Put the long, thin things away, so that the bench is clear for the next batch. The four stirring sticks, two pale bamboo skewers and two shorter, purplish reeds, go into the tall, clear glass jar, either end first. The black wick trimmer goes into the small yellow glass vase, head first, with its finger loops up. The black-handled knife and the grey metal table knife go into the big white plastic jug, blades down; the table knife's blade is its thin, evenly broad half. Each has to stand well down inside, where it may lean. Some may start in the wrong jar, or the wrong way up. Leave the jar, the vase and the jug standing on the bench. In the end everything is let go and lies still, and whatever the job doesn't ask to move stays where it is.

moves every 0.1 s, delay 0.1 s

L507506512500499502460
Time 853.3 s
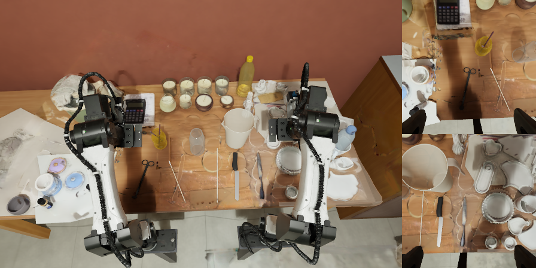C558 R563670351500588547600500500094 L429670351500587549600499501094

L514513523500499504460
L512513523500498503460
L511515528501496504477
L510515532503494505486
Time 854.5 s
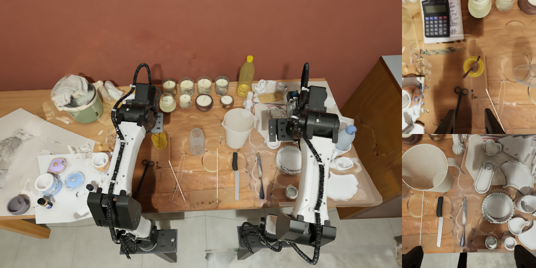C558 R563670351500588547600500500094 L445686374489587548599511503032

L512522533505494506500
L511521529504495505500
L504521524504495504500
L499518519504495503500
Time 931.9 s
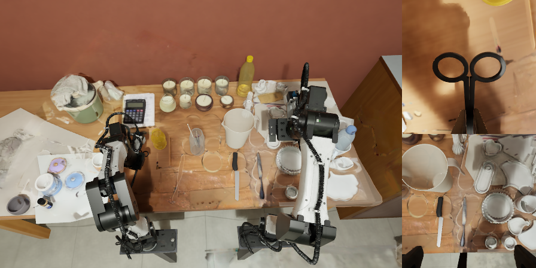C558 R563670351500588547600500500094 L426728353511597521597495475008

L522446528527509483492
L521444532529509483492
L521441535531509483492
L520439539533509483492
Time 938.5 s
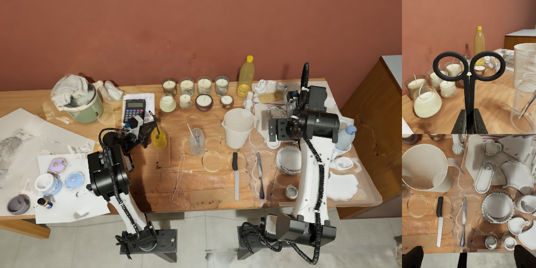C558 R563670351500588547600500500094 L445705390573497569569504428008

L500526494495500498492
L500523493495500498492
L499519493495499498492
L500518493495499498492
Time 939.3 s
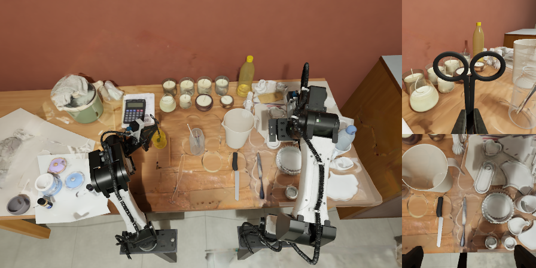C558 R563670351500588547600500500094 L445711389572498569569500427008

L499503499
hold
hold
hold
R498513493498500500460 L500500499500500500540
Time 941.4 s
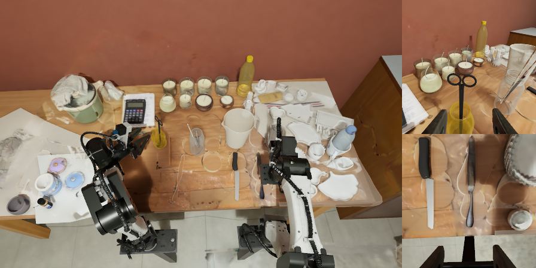C558 R556712328500596528600501497051 L437701375566510575575488435049

R499538487499503498500 L493488495482490502500
R499530490499503498500 L494486496487492502500
R501530496501503498500 L495487493486492502500
R502534500502503498500 L495489491484491502500
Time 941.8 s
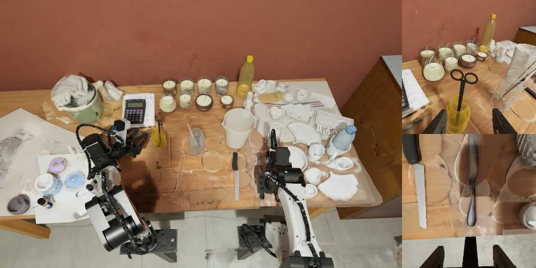C558 R555723323500597524600501496051 L436697373560520578580481444049

R502541499501503498500 L495484490483491503500
R502531501502502498500 L496483492487493504500
R502515505503502498500 L497481487483492504500
R503504507504501498500 L497480482478490504500
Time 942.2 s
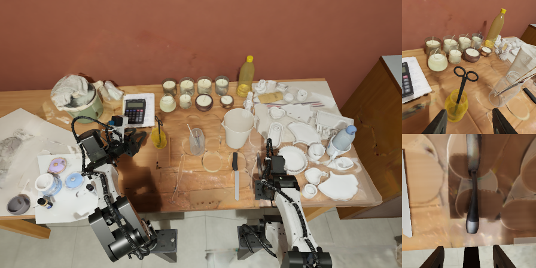C558 R555734321501597523600500495051 L434693371553532578585474453049

R503501505503501498500 L497473477476489506500
R503502502 L498470473474489506500
R503502500 L500475469471489505500
R503503499 L502479466469489504500
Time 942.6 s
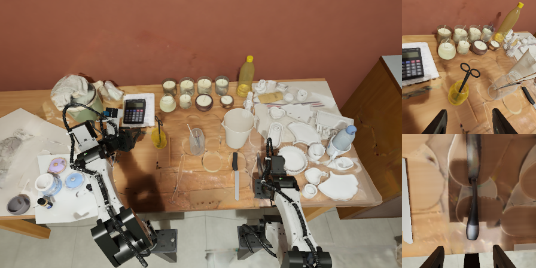C558 R555734323501597525600500495051 L430682367541550576591471470049

R502503499 L503483465470490504500
R501502499 L502490467471491502500
L502496470473491501500
L503501476479494500500
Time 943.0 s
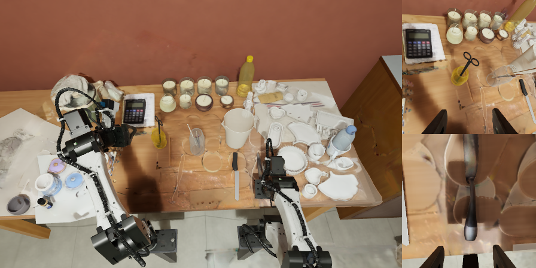C558 R555735323503597525600499494051 L429674360532567567594470485049

L504500478482495500500
L504497481485496500500
L504493484487496501500
L504493486489497501500
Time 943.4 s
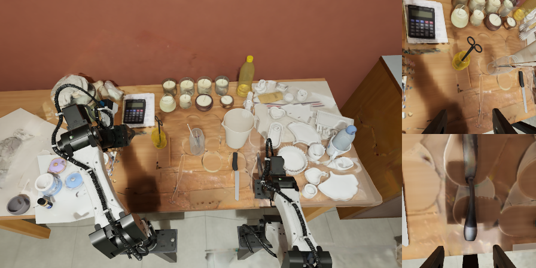C558 R555735323503597525600499494051 L429673355528575559595469494049

L504493486489497501500
L503493486489497501500
L503493487490497501500
L504495488491498501500
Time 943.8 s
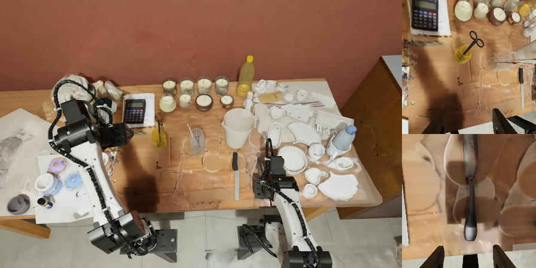C558 R555735323503597525600499494051 L429671353526580555595470499049

L505497490493499500500
L505499492495500500500
L505499493496500500500
L504498494497501500500
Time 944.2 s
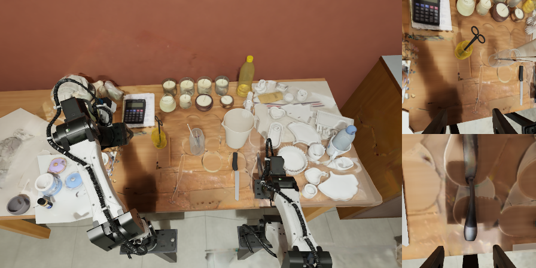C558 R555735323503597525600499494051 L429671352525581552595470501049

L504498495
L504498496
L503499498
L501499498
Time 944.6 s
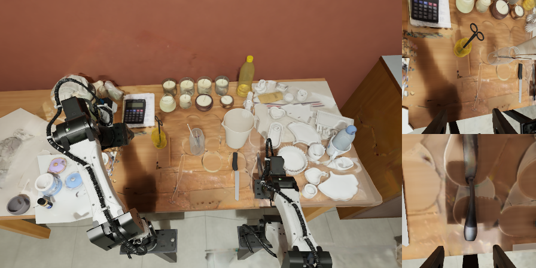C558 R555735323503597525600499494050 L430670351526583550595470501049

hold
hold
hold
hold
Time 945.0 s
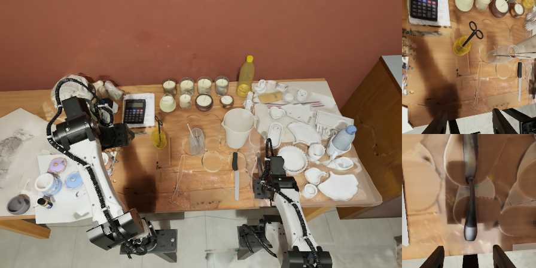C558 R555735323503597525600499494050 L430670350526583550595470501049

R500509499
R500517499
R500520500
R500517504
R500512507
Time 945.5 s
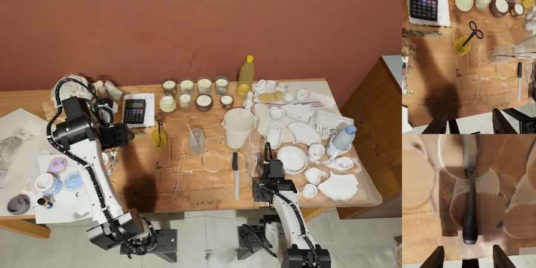C558 R555740321503597524600499494050 L430670350526583550595470501049

R500510507
R500509505
R500509504
R500509504
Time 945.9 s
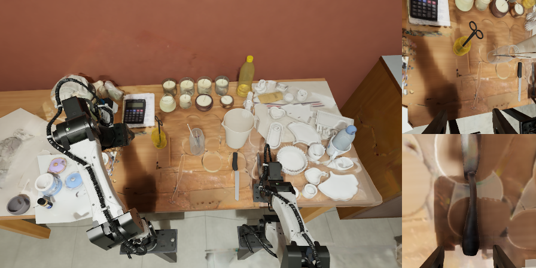C558 R555743322503596526600499494050 L430670350526583550595470501049

R500510503
R500507503
R500504503
R500501503
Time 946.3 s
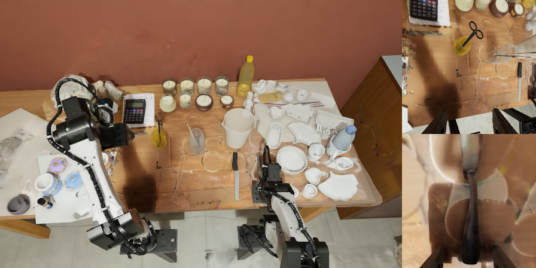C558 R555746322503596526600499494050 L430670350526583550595470501049

R500501502
hold
hold
R499503500499500500460
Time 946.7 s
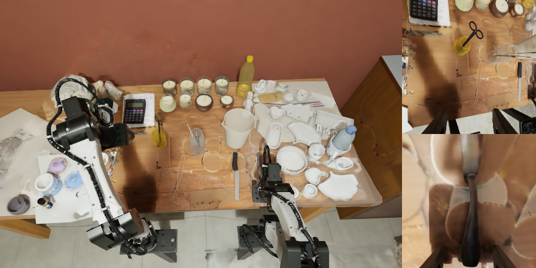C558 R555746323503596527600499494050 L430670350526583550595470501049

R499503500499500500460
R500503500499500500469
R501503499499501500481
R501502499499500500482
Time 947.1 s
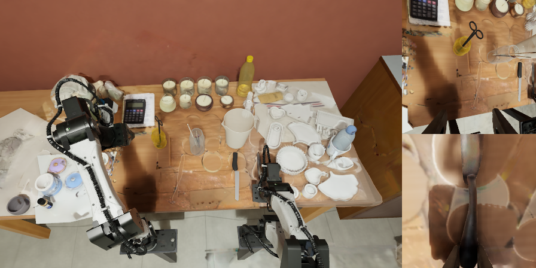C558 R555746323503596527600499494019 L430670350526583550595470501049

R501502499499500500482
R500481499499501501490
R498459500500502503490
R491442505501506509490
R484434509503511516490
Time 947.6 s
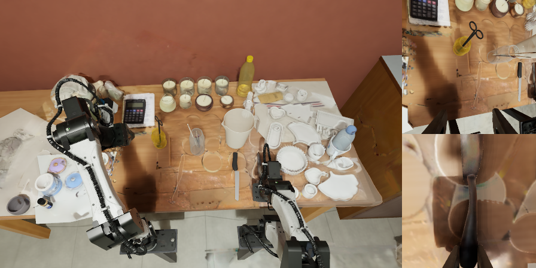C558 R554735326501596529600501492019 L430670350526583550595470501049

R478442507502514522490
R475450502500516525490
R473454502500516527490
R472454505501516528490
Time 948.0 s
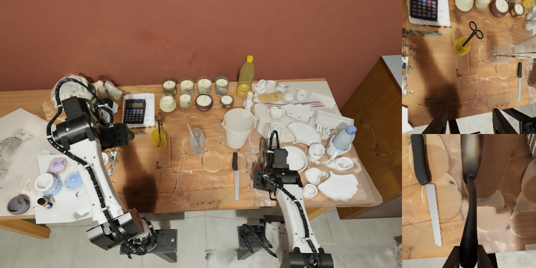C558 R549721329486593533595522478019 L430670350526583550595470501049

R473453507502515528490
R473453508502515529490
R474452509502514529490
R474452510502514529490
